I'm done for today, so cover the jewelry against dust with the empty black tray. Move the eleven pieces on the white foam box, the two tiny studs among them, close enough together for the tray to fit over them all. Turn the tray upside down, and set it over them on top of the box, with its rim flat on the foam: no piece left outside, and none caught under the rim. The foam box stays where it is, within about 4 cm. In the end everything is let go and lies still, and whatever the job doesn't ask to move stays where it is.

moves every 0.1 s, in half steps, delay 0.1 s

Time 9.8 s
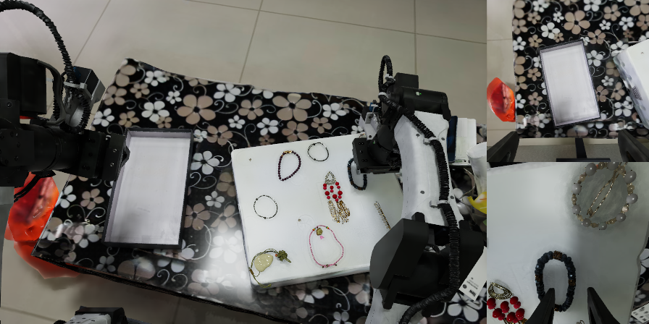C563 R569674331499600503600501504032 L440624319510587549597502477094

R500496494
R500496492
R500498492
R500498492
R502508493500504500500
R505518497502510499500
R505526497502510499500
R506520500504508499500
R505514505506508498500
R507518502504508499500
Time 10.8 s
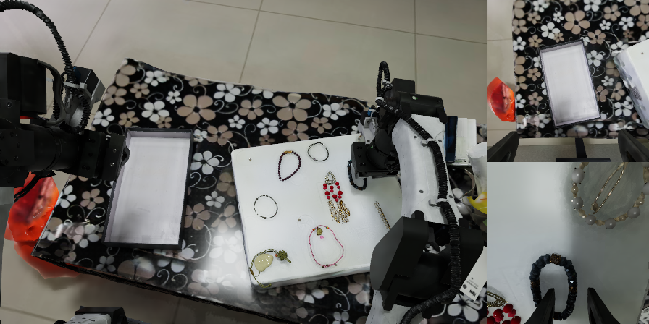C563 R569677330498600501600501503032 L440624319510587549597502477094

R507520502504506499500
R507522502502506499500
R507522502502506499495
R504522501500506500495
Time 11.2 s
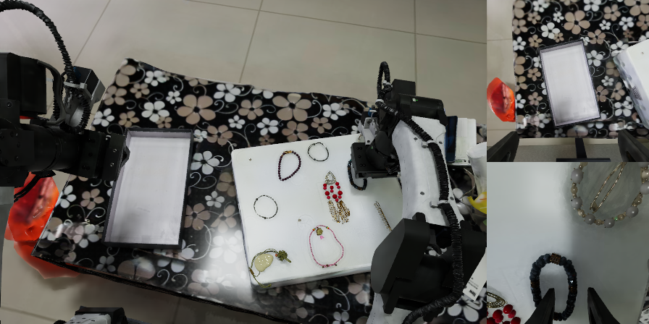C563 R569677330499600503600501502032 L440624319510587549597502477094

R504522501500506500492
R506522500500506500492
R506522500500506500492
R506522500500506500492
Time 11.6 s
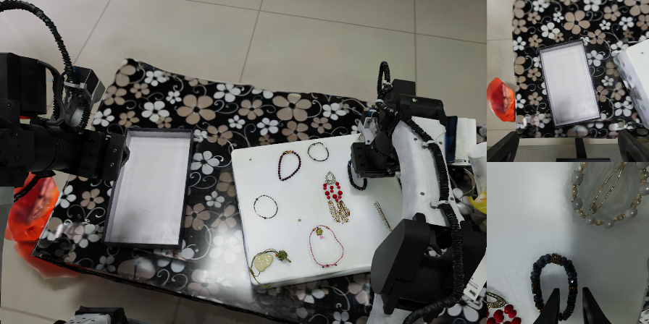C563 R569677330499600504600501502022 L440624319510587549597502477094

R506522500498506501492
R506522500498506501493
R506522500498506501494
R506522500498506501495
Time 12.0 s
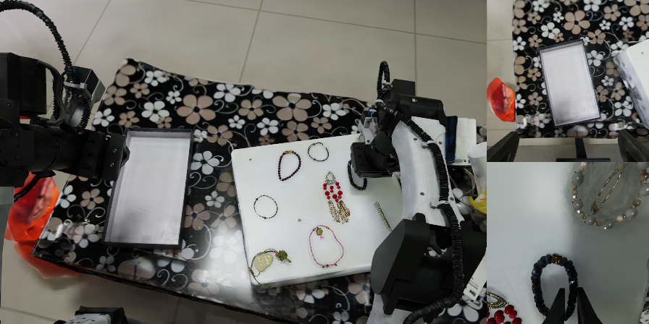C563 R569677330499600504600501502011 L440624319510587549597502477094

R506522500498506501495
R508522500498506499495
R508522500498506501495
R506522498
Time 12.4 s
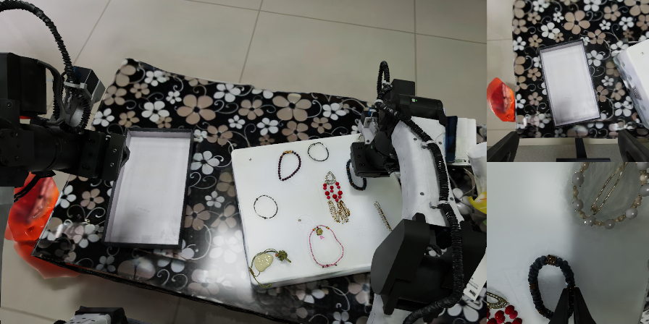C563 R569677330499600504600501502006 L440624319510587549597502477094

R506522498
R504490499498504499506
R504460501
R509464479
R511478456
R506498432492502502500
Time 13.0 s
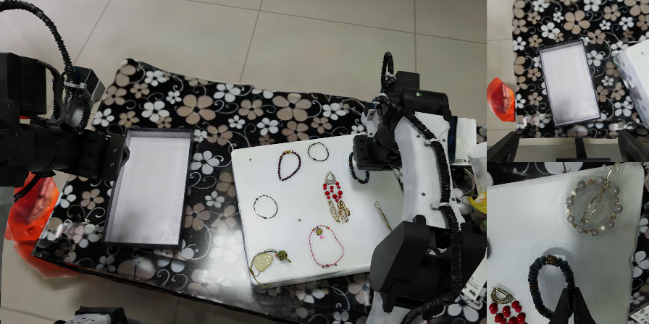C563 R569674331500600506600500501006 L440624319510587549597502477094

R512486443
R517472464508502498500
R517476477508502498500
R514486490508502498500
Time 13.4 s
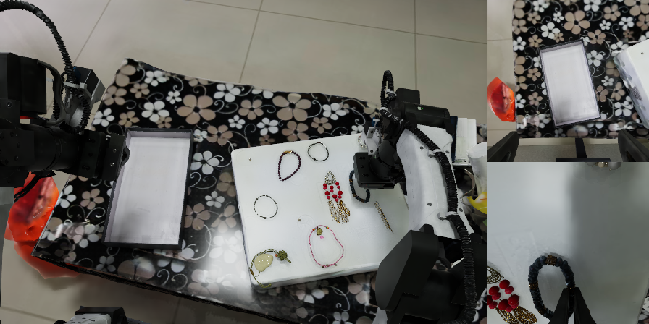C563 R569676322499600500600501500006 L440624319510587549597502477094

R511494495508500498500
R512496497508500498500
R512496497508500498500
R512500497508500498500
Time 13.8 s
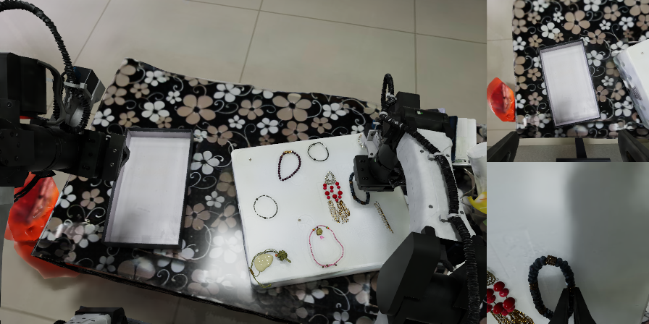C563 R569677321499600501600501500006 L440624319510587549597502477094

R512502497506500498500
R512500497
R512500497
R511500493
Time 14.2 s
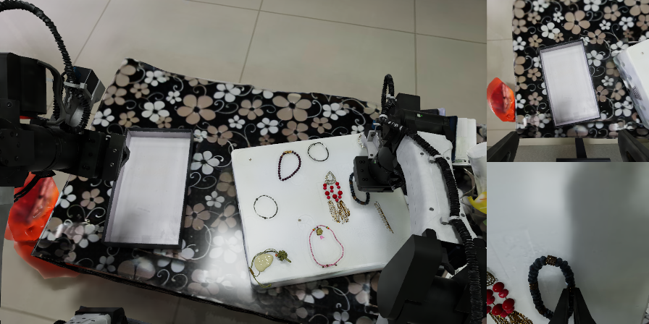C563 R569677321499600502600501500006 L440624319510587549597502477094

R511500493
R511500493
R511500493
R511500493
R511500495
R509500495
R509500495
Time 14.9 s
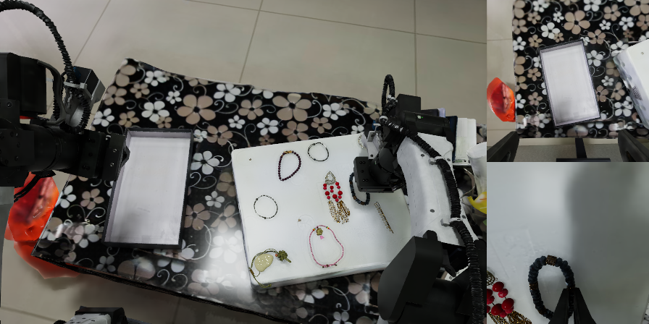C563 R569677321499600503600501500006 L440624319510587549597502477094

R509500495
R509500494
R509500494500502500514
R509500494500502500511
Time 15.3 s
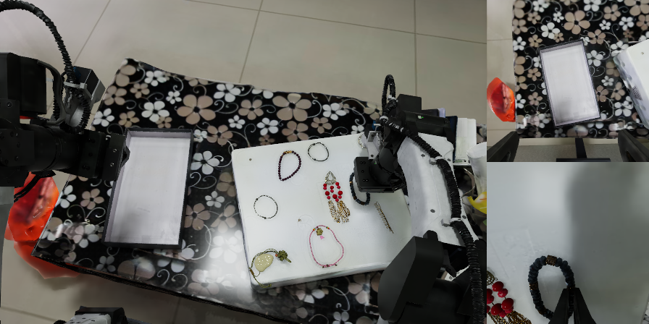C563 R569677321499600504600501501008 L440624319510587549597502477094

R507500494498502501507
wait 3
R502488499
R502476499
R502454499
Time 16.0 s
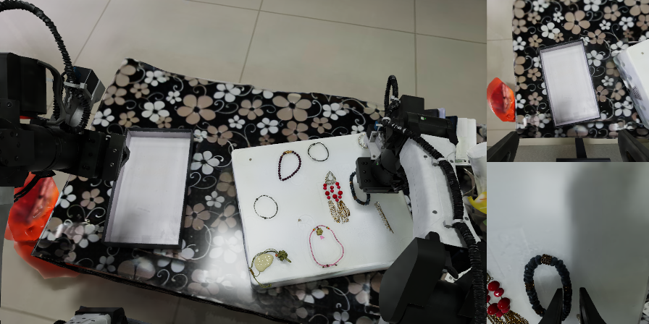C563 R570677321499600504600501500017 L440624319510587549597502477094

R502434499
R500440525504506501540
R500456546506510500540
R500478560507514502534
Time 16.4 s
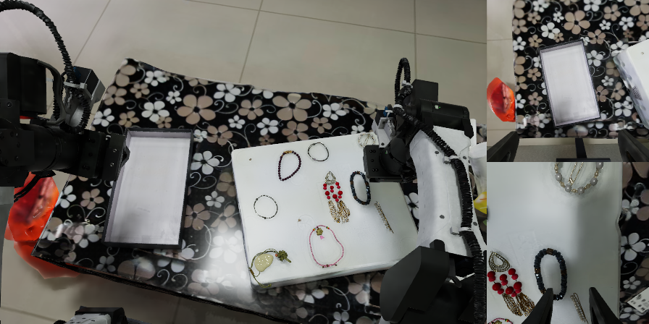C563 R572667325501599511600499499046 L440624319510587549597502477094

R496498569507520504515
R493504574509522504508
R492504577514522505500
R492512577514520505500
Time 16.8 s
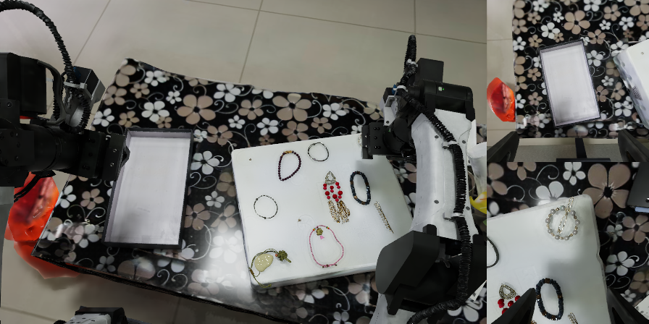C563 R575665337503598519600499491070 L440624319510587549597502477094

R488518570514518505500
R484522564511516503500
R482522557511514503500
R480514557513512503500
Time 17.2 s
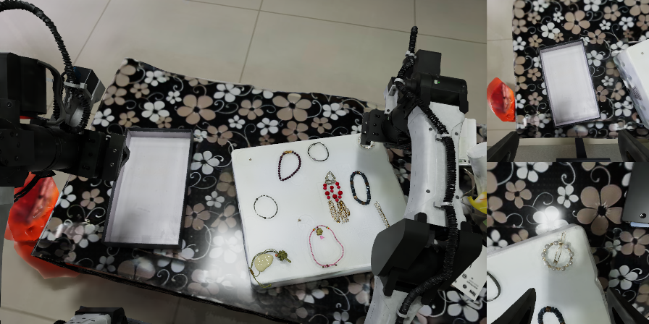C563 R576667346504597523598500482070 L440624319510587549597502477094

R480508543511508501500
R483510536510504499500
R483516528508502500500
R482524524506502500500
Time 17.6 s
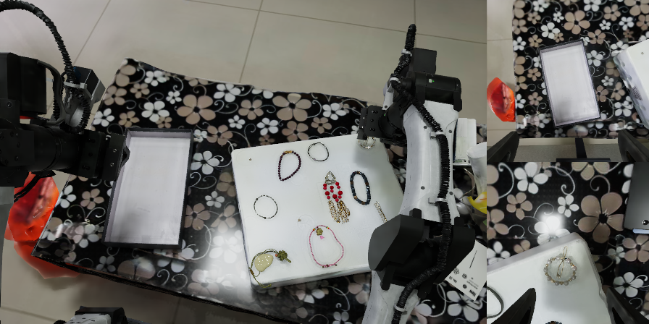C563 R576669349504597526598501479070 L440624319510587549597502477094

R481518522506502500500
R482506524510502499500
R482498524512500499500
R481494522510500499500
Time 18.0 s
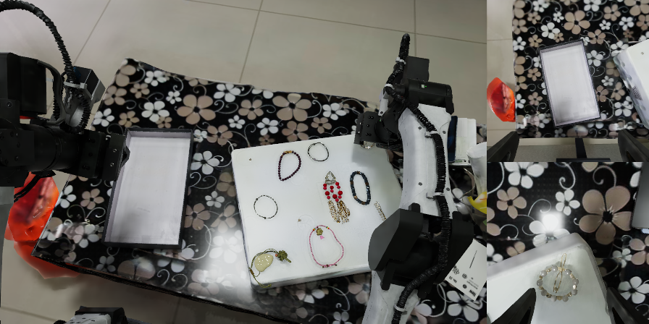C563 R576675349504597523598501478070 L440624319510587549597502477094

R481478522512500499500
R481472522514500498500
R481472522514500498500
R481472522514500498500
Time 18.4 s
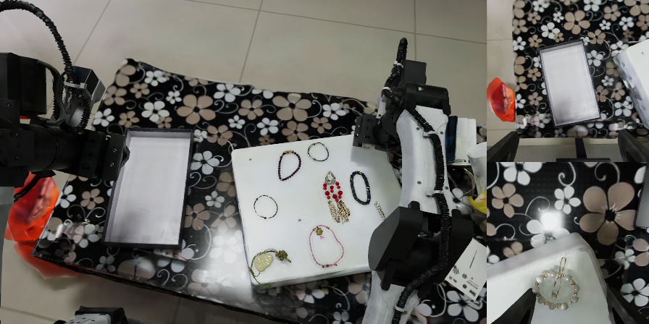C563 R576677349504597523598501478070 L440624319510587549597502477094

R481472522512500499500
R481472522512500499500
R480474520512500499500
R481472522512500499500
R481472522512500499500
R480474520512500499500
R480472520512500499500
R480474520512500499500
R480474520512500499500
R480472520512500499500
R480474520512500499500
R480472520512500499500
R480472520512500499500
R480472520512500499500
R480472520512500499500
R480472520512500499500
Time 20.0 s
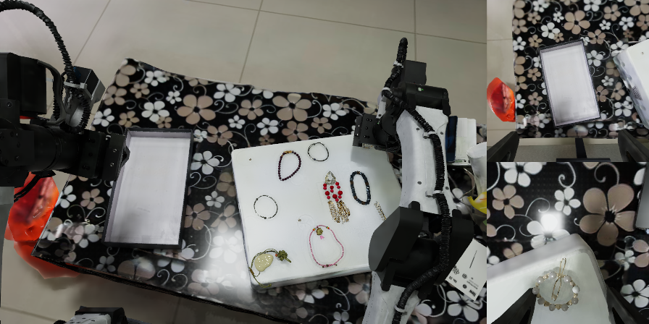C563 R576677349504597524598501478070 L440624319510587549597502477094

R482474517510500499500
R488478509508500500500
R497482505
R502486501
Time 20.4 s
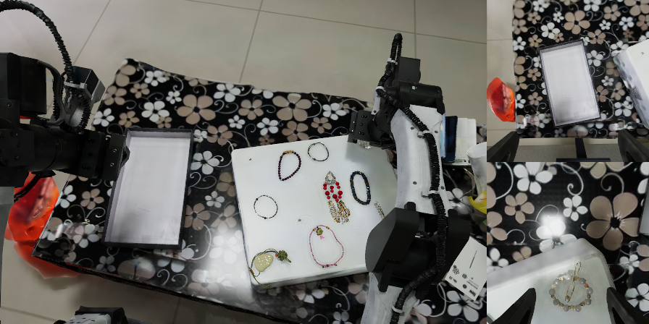C563 R573675352504596527598502479070 L440624319510587549597502477094

R502492499
R502494499
R502494499
R502492499
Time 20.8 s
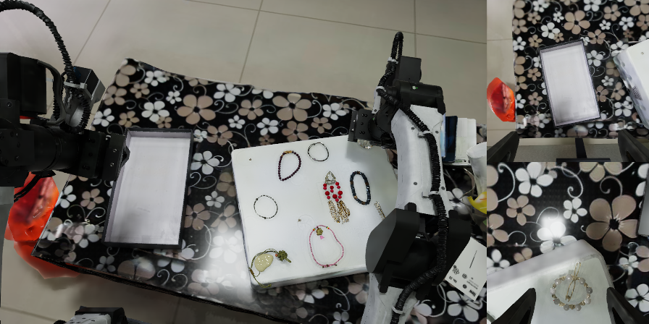C563 R573675352504596528598502479070 L440624319510587549597502477094

R504492499
R501502498498504501500
R501514496496504501500
R501520496
R501528496
R501528498
R502520499
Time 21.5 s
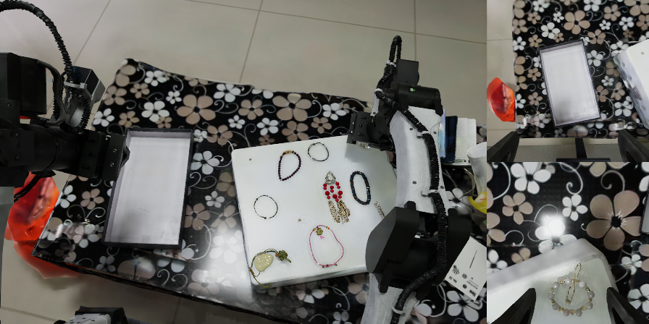C563 R573677351504596527597502478070 L440624319510587549597502477094

R502522499
R502524499
R502524499496502501495
R502524499496502501495
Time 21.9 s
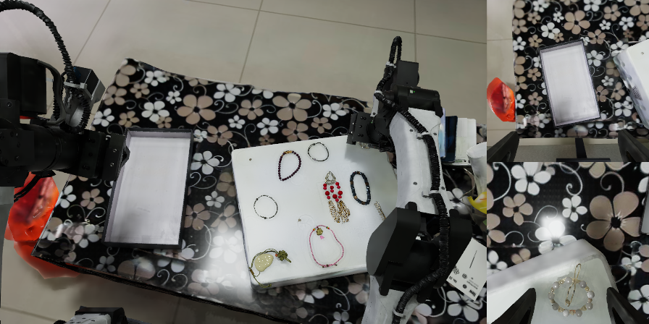C563 R573677352505596528597502478069 L440624319510587549597502477094

R502524499496502501492
R499524498495500503492
R499524496495500503492
R497524497495500503492
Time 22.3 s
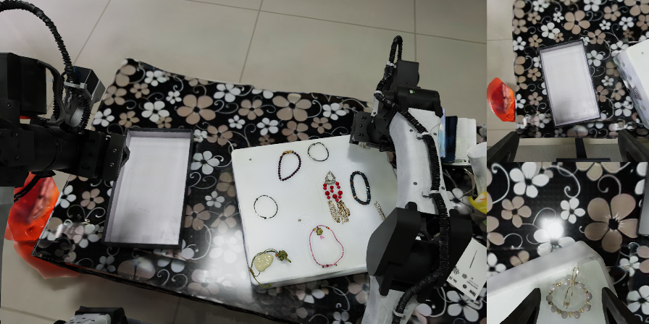C563 R574677352506596529597501477059 L440624319510587549597502477094

R497526495495500503492
R497526495493500504492
R496524493493500504492
R496524493493500504492
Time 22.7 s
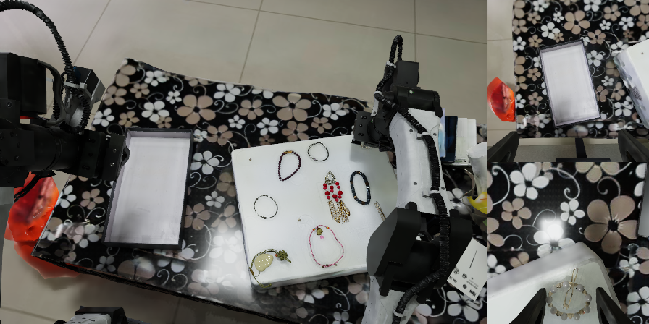C563 R574677352506595530597501477048 L440624319510587549597502477094

R496524493493500504492
R495526491493500504492
R495526491493500504492
R495524491493500504492
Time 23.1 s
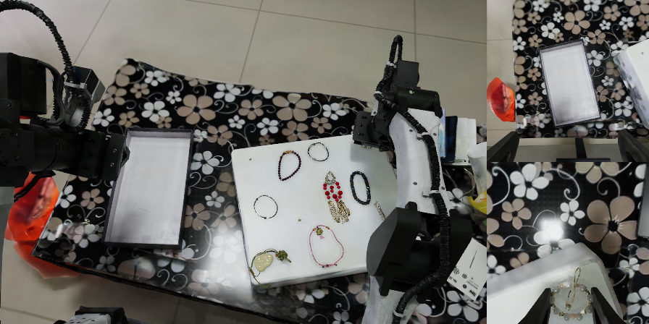C563 R574677353506595530597501477039 L440624319510587549597502477094

R495524491491500505495
R495524491491500505495
R495492491491500505506
R495460491491500505500
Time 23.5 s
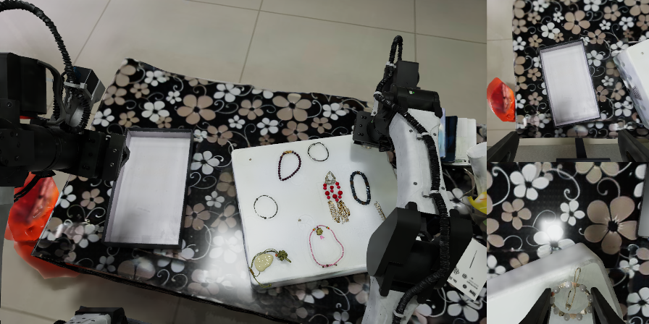C563 R574677352506595530597501477039 L440624319510587549597502477094

R492460463491506505500
R486488425487510506500
R483520397479514508500
R485502407493516504500
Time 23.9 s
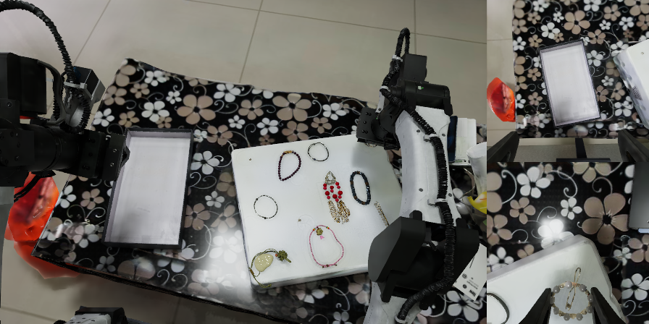C563 R573671346506596527597502474039 L440624319510587549597502477094

R491480428506518500500
R492480434508518498500
R493486436508518498500
R494496431506520498500
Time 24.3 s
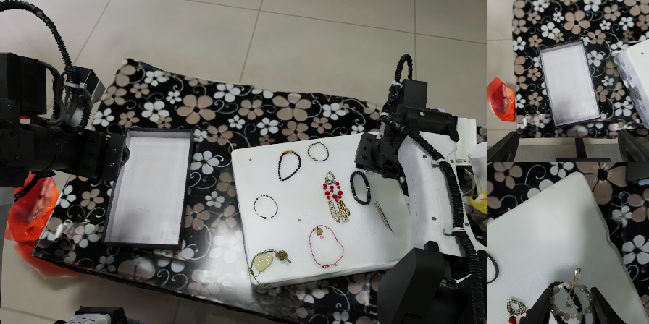C563 R570670331506597524594502467039 L440624319510587549597502477094

R493502429504520499500
R493500429503520497500
R493498429503520497500
R493500429503518497500
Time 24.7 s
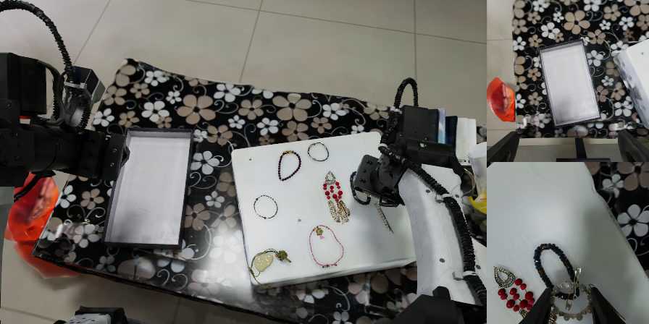C563 R568669317509597524591502458039 L440624319510587549597502477094

R495508435502518499500
R497514445501516498500
R498520455499514498500
R498520463499512498500
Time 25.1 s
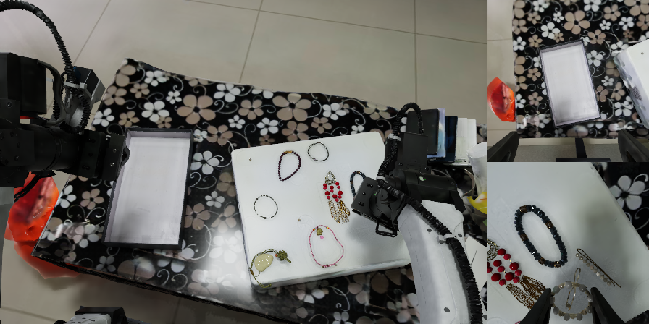C563 R566670306511596525587502451039 L440624319510587549597502477094

R499516473499510498500
R501510481499508498500
R503512489499506498500
R503516495
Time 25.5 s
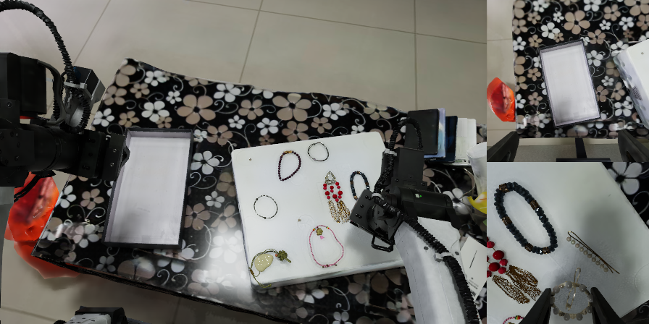C563 R566672301512596524585502448039 L440624319510587549597502477094

R503522497
R504522499
R502522499
R502518501
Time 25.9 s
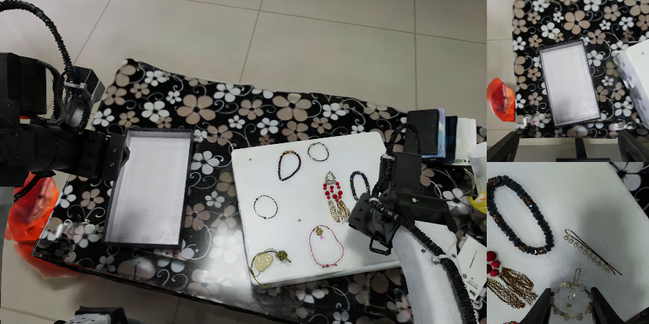C563 R566675301513596524585502447039 L440624319510587549597502477094

R502514501
R504508501
R504508499
R503510497
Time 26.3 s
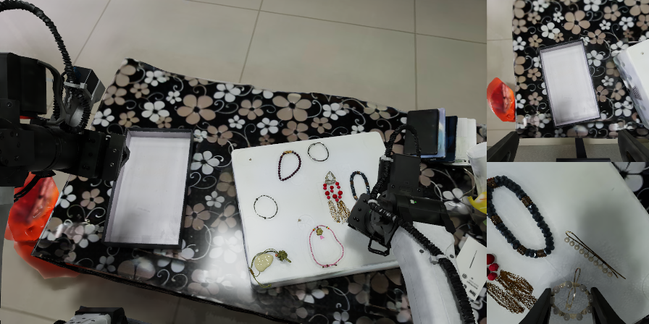C563 R566676301513596525585503447039 L440624319510587549597502477094

R503510497
R503510497
R503510495
R503510495
R503510495
R501508498
R501508498
R501508496
R501508496
R501508498
R501508498
R501508498
R501508498
R501508496
R501508498
R501508498
R501508498
R499508498
R499508496
R499508498
R499508498
R499508498496500501514
R499508498496500501511
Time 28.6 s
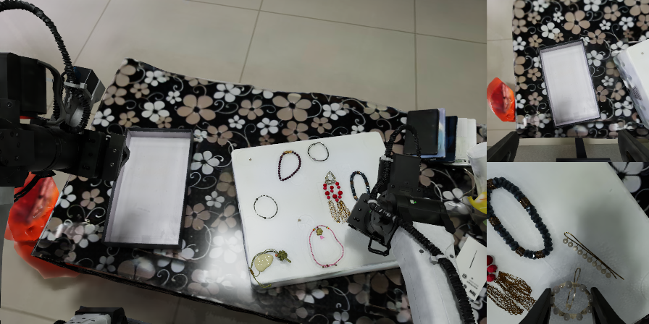C563 R566676301514596525584502446041 L440624319510587549597502477094

R499508496496500501506
R499508498
R499508498
R499508498
R499498496
R499488498
R499466498
R499444498
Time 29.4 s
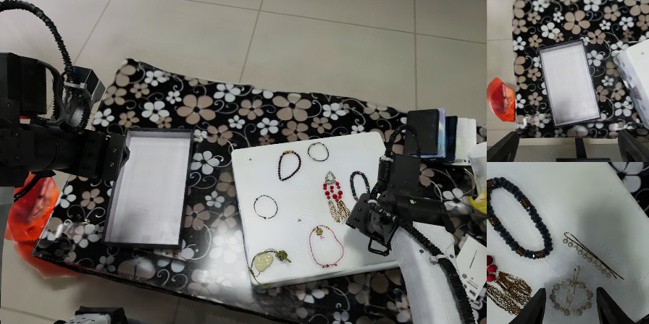C563 R566675301514596525584502446050 L440624319510587549597502477094

R489442511492486502509
R476456519484474502509
R463476524474462505505
R457490526471454506500
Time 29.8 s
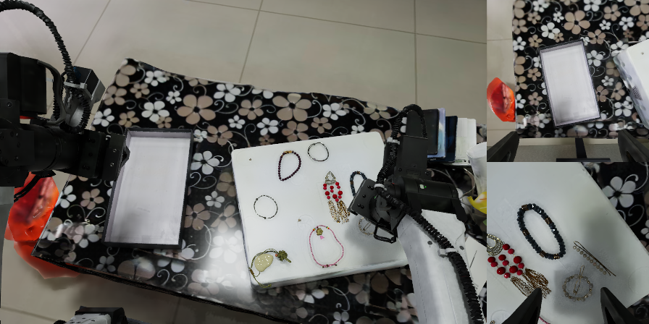C563 R565666306513596526587501451058 L440624319510587549597502477094

R453496525469450508500
R450496524471450508500
R449498524472448510500
R448500522470448510500
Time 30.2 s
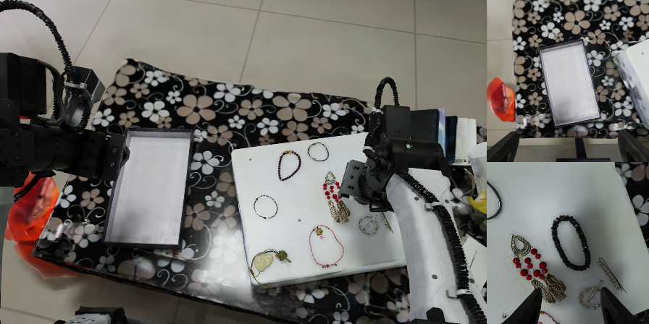C563 R561665315509598519595497470058 L440624319510587549597502477094

R450502522470448510500
R449504520470448510500
R461506502473460509500
R465514495473464509500
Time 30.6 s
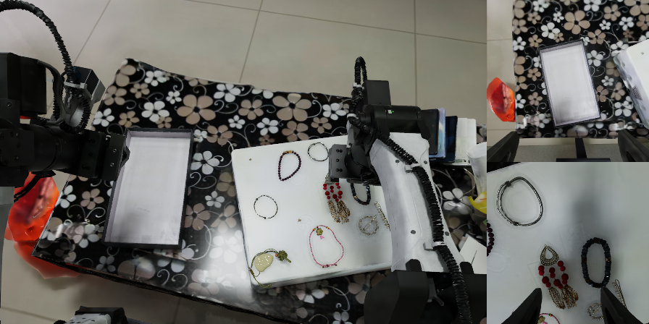C563 R555665324505599512600496492058 L440624319510587549597502477094

R470518489473466509500
R470520498476466511500
R473516491480474510500
R479518483482482509500
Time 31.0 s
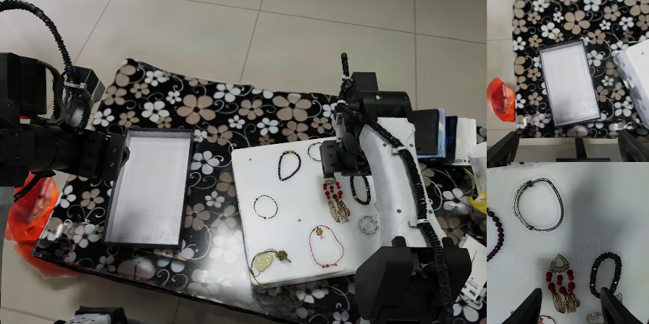C563 R552667326503600505600496506058 L440624319510587549597502477094

R482516480486488508500
R485520481488492509500
R485526481488494509500
R485530483488494509500
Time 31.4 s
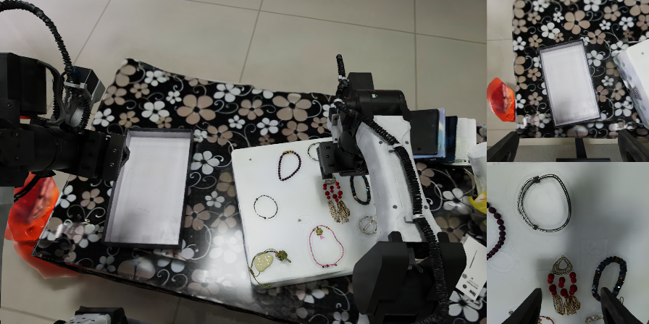C563 R552669326503600503599497510058 L440624319510587549597502477094

R487530489492494508500
R486524493494494508500
R486518493494494508500
R486510495496494509500
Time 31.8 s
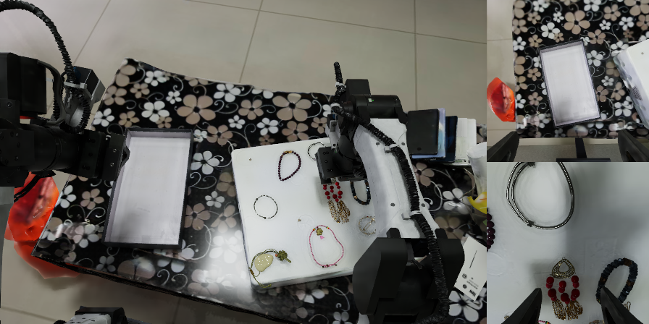C563 R551672325503600500599497510058 L440624319510587549597502477094

R486510495496494507500
R486508493496494507500
R488508493494494508500
R487508491494494508500
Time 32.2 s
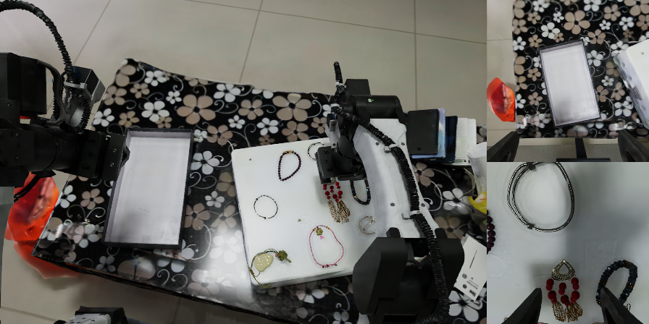C563 R551672325503600501599497510058 L440624319510587549597502477094

R487508491494494508500
R487508491494496508500
R487508491494496508500
R487508491494496508500
R487508491494496508500
R487508491494496508500
R489508491494496508500
R492508492495496505500
R494508491495498503500
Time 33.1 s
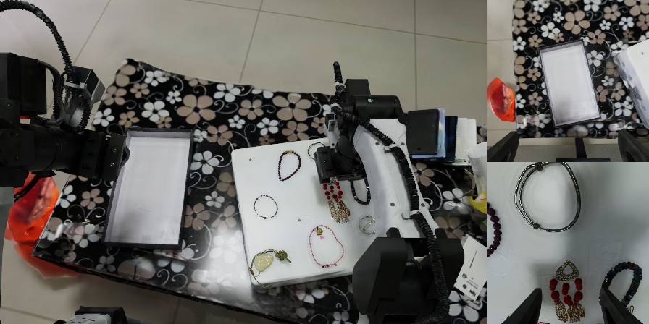C563 R550672325500600501599500511058 L440624319510587549597502477094

R498506492
R498506494
R498504494
R498504494
R498504494
R498506494
R498504494
R498504494
R498504494
R498504494
R499514496
R498524499496498501500
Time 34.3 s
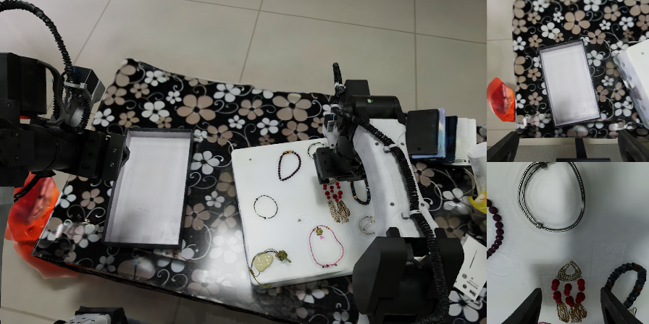C563 R550673325499600500599501512058 L440624319510587549597502477094

R498530501
R499532502
R498528509
R499522511
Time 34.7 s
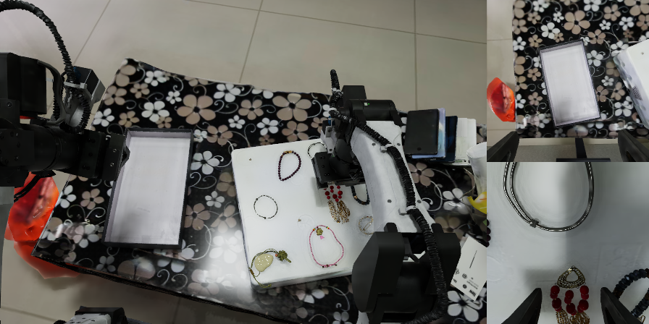C563 R550676323499600496599501512058 L440624319510587549597502477094

R499518513
R498518509
R498518509504498499495
R500518508504498499495
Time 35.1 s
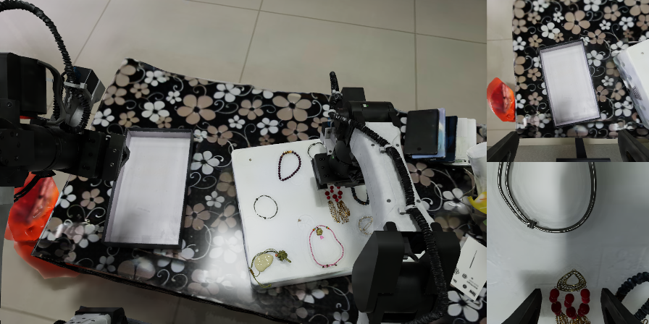C563 R550677323499600496599501512058 L440624319510587549597502477094

R500518508502498499492
R498518509502498499492
R498518509502500499492
R500518508502500499492
